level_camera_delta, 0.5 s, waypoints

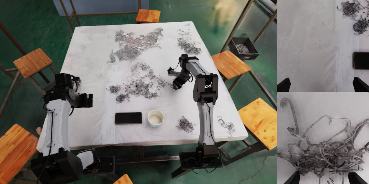R 273 855 644, -5 100 5, 70 0 71, 72. L -304 661 397, -3 90 43, 100 0 6, 94. Camera 868, -2 82 57, 100 2 0

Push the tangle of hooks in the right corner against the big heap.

R533456461501499502508 L500500500500500500501
